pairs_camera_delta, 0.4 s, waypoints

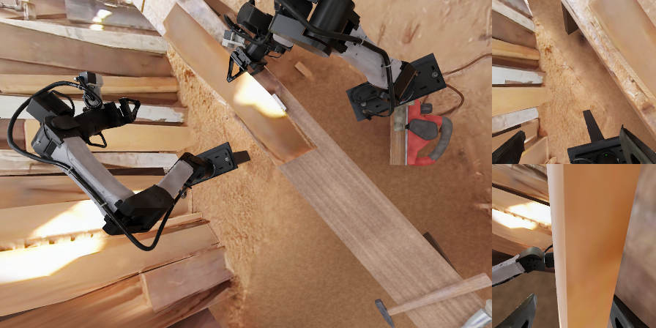R -29 -266 901, -58 59 56, 52 -27 81, 68. L -347 -160 827, 29 -47 83, 92 -10 -38, 91. Camera 898, -36 11 -93

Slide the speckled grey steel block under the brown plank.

R: position x=+10 y=-34 z=+0 rotation rx=+1.8 ry=+0.9 rz=+3.8 grip=+2 | L: position x=+0 y=+0 z=+0 rotation rx=+0.0 ry=-0.1 rz=+0.0 grip=+1
